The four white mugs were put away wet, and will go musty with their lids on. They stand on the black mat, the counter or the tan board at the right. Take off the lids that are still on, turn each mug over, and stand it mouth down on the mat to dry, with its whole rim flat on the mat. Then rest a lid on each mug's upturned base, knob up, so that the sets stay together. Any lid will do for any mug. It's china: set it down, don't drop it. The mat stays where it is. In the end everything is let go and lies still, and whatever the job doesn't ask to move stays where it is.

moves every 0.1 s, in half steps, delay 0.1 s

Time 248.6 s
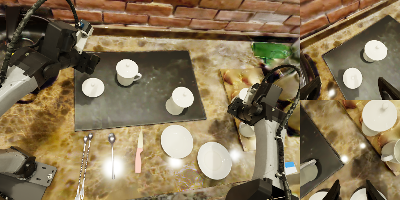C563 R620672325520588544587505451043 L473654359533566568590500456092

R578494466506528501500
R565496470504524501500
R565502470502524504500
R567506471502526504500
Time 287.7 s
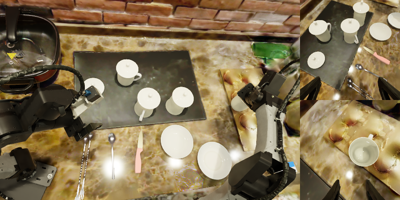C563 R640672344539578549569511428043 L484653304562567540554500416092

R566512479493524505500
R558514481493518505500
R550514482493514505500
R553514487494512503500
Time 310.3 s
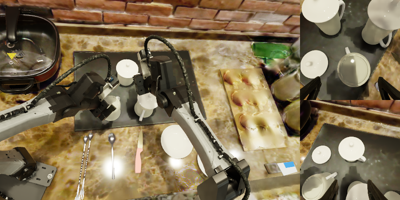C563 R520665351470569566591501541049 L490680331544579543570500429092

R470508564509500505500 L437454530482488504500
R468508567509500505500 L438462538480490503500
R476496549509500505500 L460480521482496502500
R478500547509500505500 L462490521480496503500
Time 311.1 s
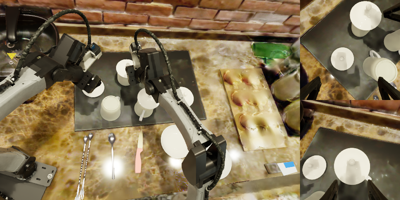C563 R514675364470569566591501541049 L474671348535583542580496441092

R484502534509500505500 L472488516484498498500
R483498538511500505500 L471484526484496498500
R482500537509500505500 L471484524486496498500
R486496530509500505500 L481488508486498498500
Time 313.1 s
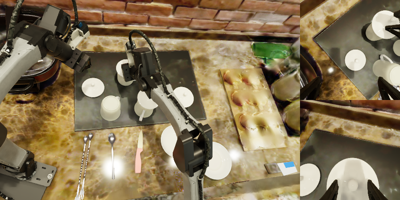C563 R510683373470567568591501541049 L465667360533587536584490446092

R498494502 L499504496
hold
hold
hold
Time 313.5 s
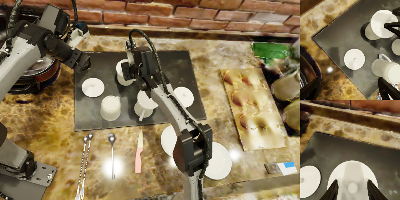C563 R510682373469566569591501541049 L465667359534587535583489446092

R500502498498500500460
R500502498498500500460
R500502498498500500470
R500502498498500500485
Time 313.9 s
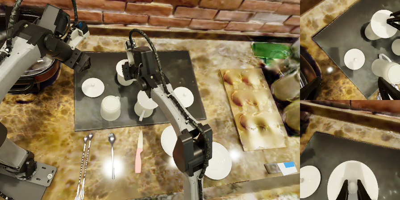C563 R510682373469566569591501541016 L465667359534587535583489446092

R500502498498500500485
R500502498498500500485
R500482498
R500460498
R496430488500498500490
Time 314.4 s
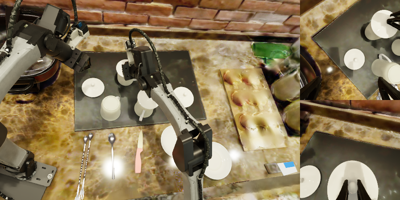C563 R510682373469567568591501541016 L465667359534587535584489446092

R493404479502496502490
R486420451502492500490
R478438424500488500490
R474448405502486502490
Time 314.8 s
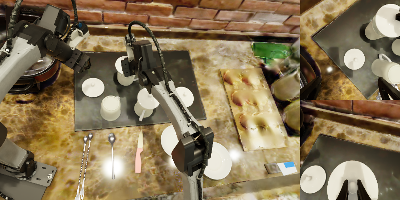C563 R508675371469568566591501542016 L465667359534587535584489446092

R480444426506488503490
R481438434511488507490
R480438436515488508490
R478448422513488506490
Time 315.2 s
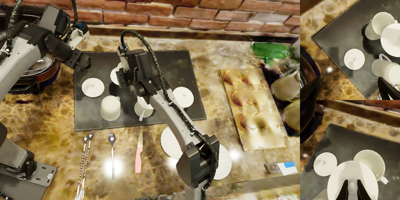C563 R504675358467571562588500547016 L465667359534587535584489446092

R476444441513488508490
R472442441515488510490
R476448439515488510490
R476458422513488508490
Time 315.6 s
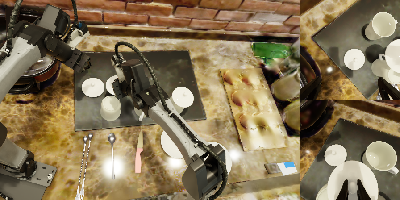C563 R501675347463572559585500553016 L465667359534587535584489446092

R477454443515490510490
R478464454515492510490
R486474468516494512490
R490486467513496510490
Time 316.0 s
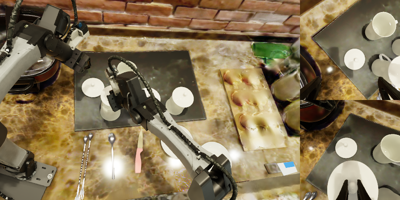C563 R497676336459572556581500559016 L464667359534587535584489446092

R490484471513496510490
R490466483513498510490
R497470492513500510490
R502478500511502509490
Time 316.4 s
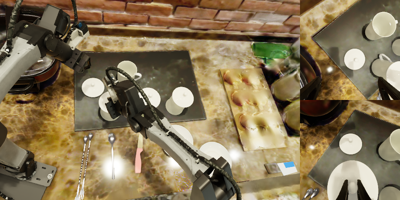C563 R495680331457571556579500561016 L464667359534587535584489446092

R504482499511502509490
R504488499509502507490
R506492497507502505490
R507498495505502505490
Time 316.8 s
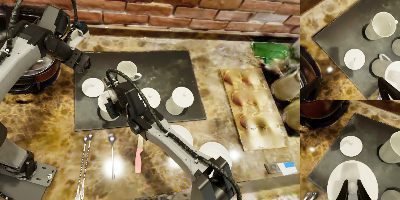C563 R494680332455568558579500561016 L464667359534587535584489446092

R509504493
R509504493
R511504491
R513504488
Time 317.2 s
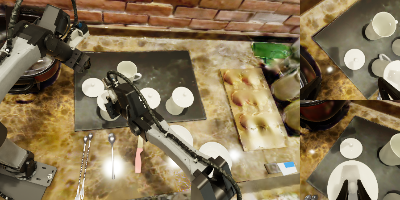C563 R494680333454566560579501561016 L464667359534587535584489446092

R513502488
R513502488
R513502488
R511502491
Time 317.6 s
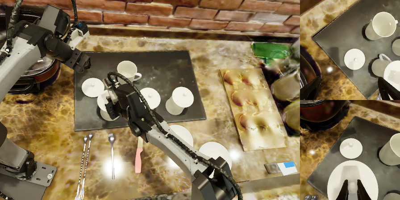C563 R494680332453565560580501561016 L464667359534587535584489446092

R507502495
R506502497
R506502497
R504502499
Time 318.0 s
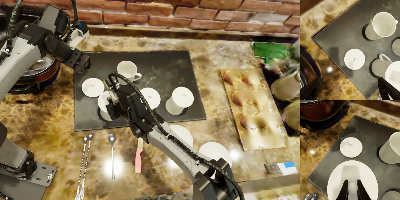C563 R495680331454565560580501560016 L464667359534587535584489446092

R504502499
hold
hold
R501484496500500498534 L515502508500502500500
R505464493500500498534 L530506516
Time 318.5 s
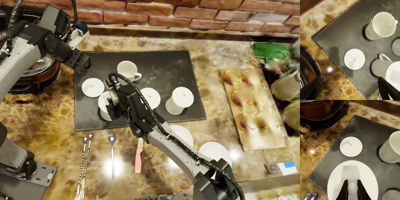C563 R495680331454566559580501560019 L464667359534587535584489446092

R512438484500500500526 L552510530500506500500
R514400484507500505500 L572512541502510500500
R509400491511500509500 L559508537504508499500
R517414478511500509500 L557506537504508498500
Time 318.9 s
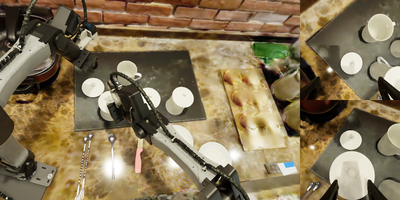C563 R498677327457570556580501560049 L472670362535588533581489443092

R529438462509500507500 L559504539504508498500
R542454446506500503500 L573504547504510498500
R547462440506500503500 L580512546502512500500
R547464442507500505500 L580516544502512500500
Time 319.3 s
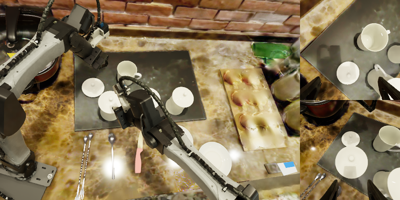C563 R506668317456569558580501560049 L483671368537587531577489438092

R545470442506500503500 L578516542500512500500
R528476464506500503500 L552512528500508500500
R524476469506500503500 L545514522498508500460
R522480471504500503500 L540516517498508500460
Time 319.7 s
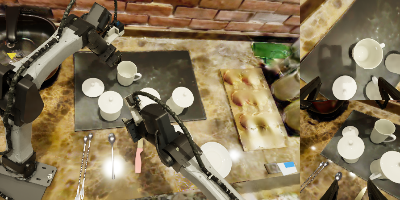C563 R513665309455568558580501560049 L493673374539587530574490434083

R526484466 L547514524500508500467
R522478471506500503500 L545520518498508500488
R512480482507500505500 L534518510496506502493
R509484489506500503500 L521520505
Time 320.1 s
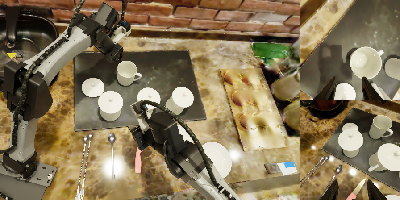C563 R518664302456568558580501560049 L499675377540587530572490431042

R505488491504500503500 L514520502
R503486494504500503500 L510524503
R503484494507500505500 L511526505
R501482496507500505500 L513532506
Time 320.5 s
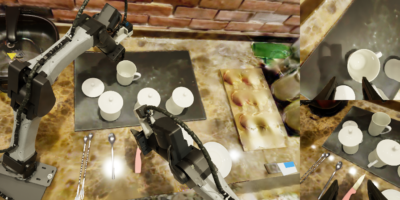C563 R520663299456568558580501560049 L500676377540587529572490431042

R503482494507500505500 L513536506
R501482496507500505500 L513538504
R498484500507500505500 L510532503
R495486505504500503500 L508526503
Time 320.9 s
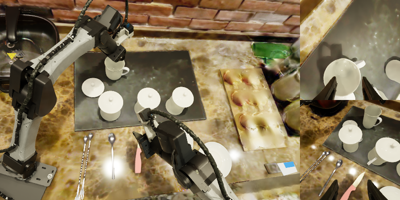C563 R522663297456568558580501560049 L501678378540587529571490431042

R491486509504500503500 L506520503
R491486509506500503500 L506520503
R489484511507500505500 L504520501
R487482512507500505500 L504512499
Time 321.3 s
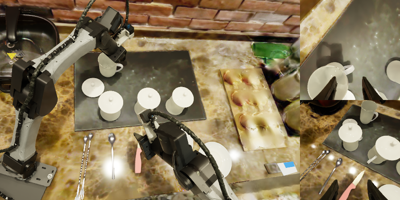C563 R522663296456569558580501560049 L502680378540587528571490431042

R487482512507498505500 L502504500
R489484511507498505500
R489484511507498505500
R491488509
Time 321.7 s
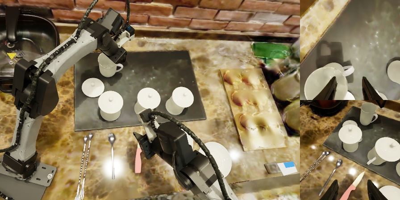C563 R522662297455567559580500560049 L502681378540587528571490430042

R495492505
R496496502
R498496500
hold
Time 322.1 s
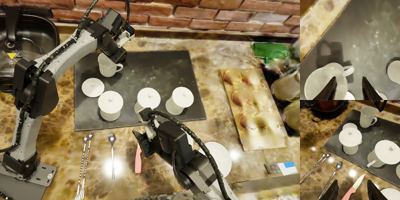C563 R521661298455566560580501560049 L502681378540587528571490430042

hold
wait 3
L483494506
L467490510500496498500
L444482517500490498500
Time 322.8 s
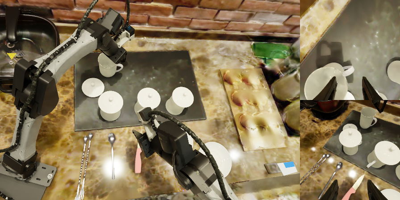C563 R521661298454565560580500560049 L502681378540587528571490431042

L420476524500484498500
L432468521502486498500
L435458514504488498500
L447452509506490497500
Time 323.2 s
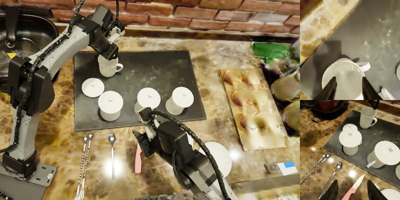C563 R521661298454565560580500560049 L492683383536588529577489437042

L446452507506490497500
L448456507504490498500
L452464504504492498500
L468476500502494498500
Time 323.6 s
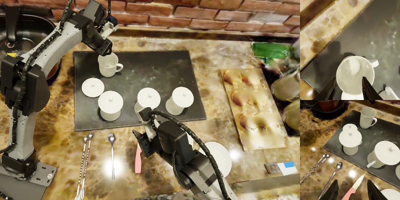C563 R521661298454565560580500560049 L486681385535588532580489441042

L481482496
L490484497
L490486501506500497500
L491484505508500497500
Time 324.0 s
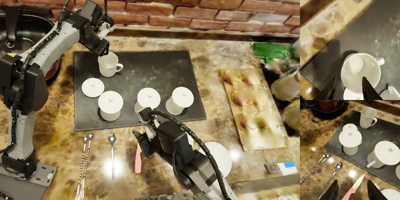C563 R521661298454565560580500560049 L483683385534589531581489442042

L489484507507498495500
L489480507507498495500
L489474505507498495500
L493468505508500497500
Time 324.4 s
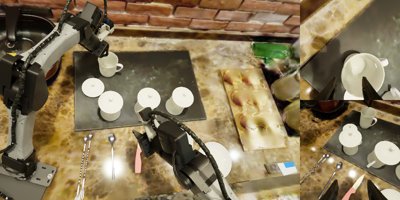C563 R521661298454565560580500560049 L483685385534589531581489443042

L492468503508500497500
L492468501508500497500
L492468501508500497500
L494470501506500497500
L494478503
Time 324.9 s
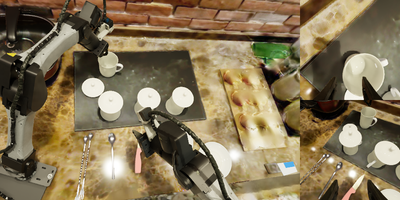C563 R521661298454565560580500560049 L483684386534588532581489443042

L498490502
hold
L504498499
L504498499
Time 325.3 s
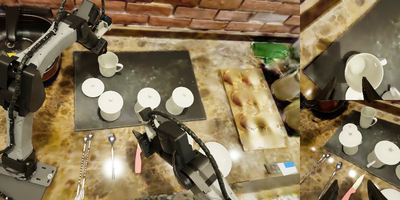C563 R521661298454566560580500560049 L482682386535588534582490443042

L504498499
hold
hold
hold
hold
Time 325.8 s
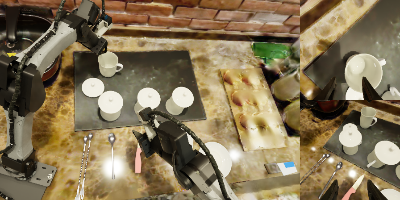C563 R521661298454566560580500560049 L482681386535587534581490442042

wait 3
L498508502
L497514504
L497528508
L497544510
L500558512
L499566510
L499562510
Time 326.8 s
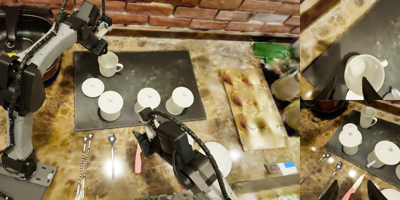C563 R521661298454566560580500560049 L482683387536587534581490442042

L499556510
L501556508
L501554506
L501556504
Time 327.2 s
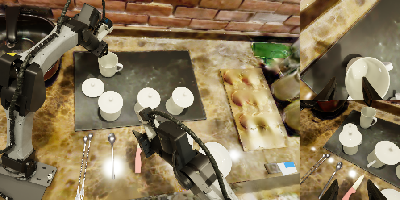C563 R521661298454566560580500560049 L483687388536586535581490442042

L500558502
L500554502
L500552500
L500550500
